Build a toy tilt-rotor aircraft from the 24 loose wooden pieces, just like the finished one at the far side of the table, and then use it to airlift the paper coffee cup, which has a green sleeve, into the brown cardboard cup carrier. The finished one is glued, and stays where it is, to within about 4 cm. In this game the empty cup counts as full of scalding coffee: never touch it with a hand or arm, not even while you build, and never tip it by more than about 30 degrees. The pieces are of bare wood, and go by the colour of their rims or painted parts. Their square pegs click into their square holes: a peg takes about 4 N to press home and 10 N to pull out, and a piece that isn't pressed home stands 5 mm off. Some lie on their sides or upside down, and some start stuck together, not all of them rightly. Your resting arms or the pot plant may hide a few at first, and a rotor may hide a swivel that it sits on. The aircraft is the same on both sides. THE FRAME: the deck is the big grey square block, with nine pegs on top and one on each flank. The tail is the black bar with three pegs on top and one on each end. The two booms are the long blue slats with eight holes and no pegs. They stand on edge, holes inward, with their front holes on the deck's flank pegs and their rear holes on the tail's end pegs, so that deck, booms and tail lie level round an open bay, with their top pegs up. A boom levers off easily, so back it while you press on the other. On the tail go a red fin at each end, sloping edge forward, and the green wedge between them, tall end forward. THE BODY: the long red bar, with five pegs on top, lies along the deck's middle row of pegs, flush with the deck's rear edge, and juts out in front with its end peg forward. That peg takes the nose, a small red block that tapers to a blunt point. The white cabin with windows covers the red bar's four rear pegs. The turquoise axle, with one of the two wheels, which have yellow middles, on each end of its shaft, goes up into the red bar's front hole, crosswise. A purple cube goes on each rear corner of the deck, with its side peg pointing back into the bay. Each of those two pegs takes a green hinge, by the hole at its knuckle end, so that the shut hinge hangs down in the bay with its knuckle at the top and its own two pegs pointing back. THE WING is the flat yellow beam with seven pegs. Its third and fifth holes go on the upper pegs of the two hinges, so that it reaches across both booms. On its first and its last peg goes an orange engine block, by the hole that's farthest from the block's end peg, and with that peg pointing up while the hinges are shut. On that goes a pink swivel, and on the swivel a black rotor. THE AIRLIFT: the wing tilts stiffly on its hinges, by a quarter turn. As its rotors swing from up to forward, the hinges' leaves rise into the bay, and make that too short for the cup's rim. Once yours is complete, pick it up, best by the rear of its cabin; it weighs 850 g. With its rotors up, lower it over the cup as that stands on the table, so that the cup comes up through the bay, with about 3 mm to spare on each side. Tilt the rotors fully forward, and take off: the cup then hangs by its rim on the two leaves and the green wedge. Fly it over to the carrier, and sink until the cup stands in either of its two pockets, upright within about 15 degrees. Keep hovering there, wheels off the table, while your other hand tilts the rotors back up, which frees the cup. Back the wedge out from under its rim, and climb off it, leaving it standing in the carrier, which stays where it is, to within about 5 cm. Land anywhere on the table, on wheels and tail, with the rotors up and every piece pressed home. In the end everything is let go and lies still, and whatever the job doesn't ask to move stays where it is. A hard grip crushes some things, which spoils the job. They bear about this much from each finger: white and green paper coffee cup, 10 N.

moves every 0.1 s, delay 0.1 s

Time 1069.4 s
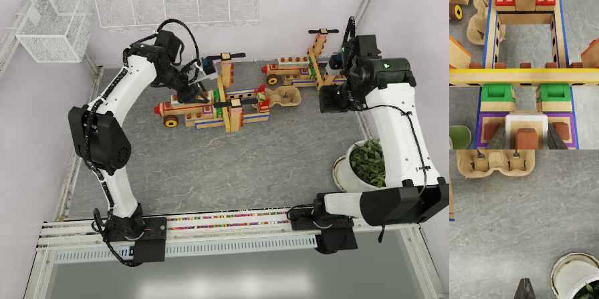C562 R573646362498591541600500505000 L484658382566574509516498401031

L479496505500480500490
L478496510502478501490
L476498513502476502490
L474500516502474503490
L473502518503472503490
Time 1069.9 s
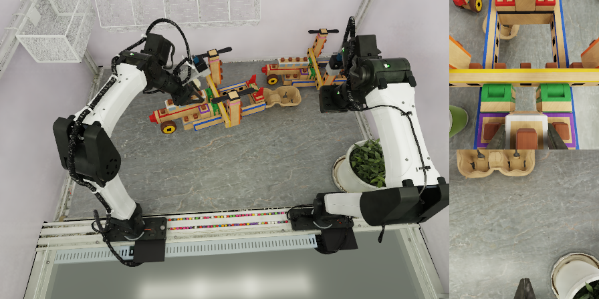C562 R573646362498591541600500505000 L478656381565573522539494408031

L471503520503471504490
L470502521504470504490
L469500523505469504490
L468499525506468504490
L468498526506468504490
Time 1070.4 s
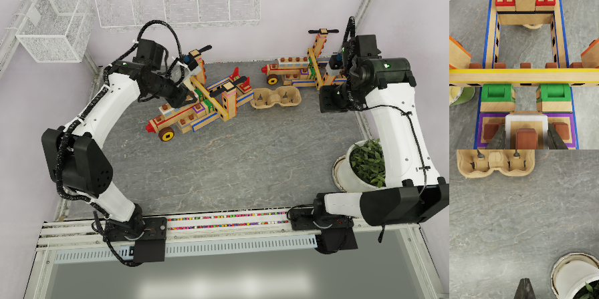C562 R573646362498591541600500505000 L472657382556575534561491421031

L467497527507468504490
L468496527508469505490
L469496526508469505490
L469495526509470505490
L471493526510472505490
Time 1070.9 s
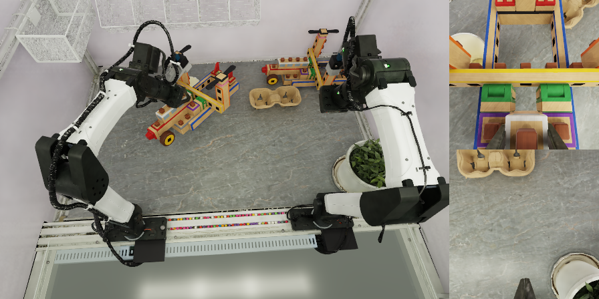C562 R573646362498591541600500505000 L465658384544578545580489441031

L474492525511477506490
L476491524511479506490
L475491524511479506490
L475491523511480506490
L475492522511480506490
